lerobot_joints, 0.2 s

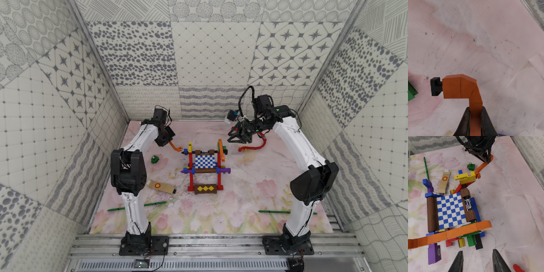R joints 18 109 118 -73 -42 -50, 375 -68 276, 10 73 -67, 98 -19 -6, 34. L joints -6 117 99 -48 3 -43, 484 248 115, 40 -11 -91, 52 -79 32, 13. Camera -118 57 881, 64 -1 -77, 0 -100 0
{"right_j1.pos": 17.9, "right_j2.pos": 108.5, "right_j3.pos": 117.6, "right_j4.pos": -73.0, "right_j5.pos": -41.7, "right_j6.pos": -50.3, "right_grip.pos": 37, "left_j1.pos": -6.2, "left_j2.pos": 116.5, "left_j3.pos": 99.2, "left_j4.pos": -48.1, "left_j5.pos": 3.1, "left_j6.pos": -42.7, "left_grip.pos": 14}

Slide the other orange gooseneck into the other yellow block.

{"right_j1.pos": 22.0, "right_j2.pos": 105.1, "right_j3.pos": 118.9, "right_j4.pos": -71.7, "right_j5.pos": -29.4, "right_j6.pos": -32.9, "right_grip.pos": 38, "left_j1.pos": -4.0, "left_j2.pos": 107.6, "left_j3.pos": 88.8, "left_j4.pos": -37.5, "left_j5.pos": 15.2, "left_j6.pos": -48.6, "left_grip.pos": 0}
